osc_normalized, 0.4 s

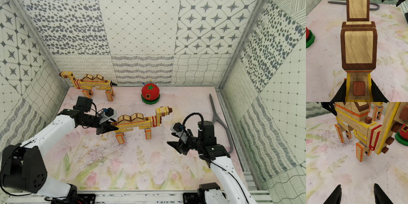R 235 -157 168, 43 77 -48, 87 -49 -1, 50. L 311 121 166, 12 -82 -56, -99 -15 1, 31. Camera -107 -68 869, 63 0 -77, -1 -100 0

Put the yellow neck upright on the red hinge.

[0.000, 0.000, 0.000, 0.000, 0.000, 0.000, -0.08, 0.002, 0.020, -0.065, 0.026, -0.002, 0.019, 1.00]
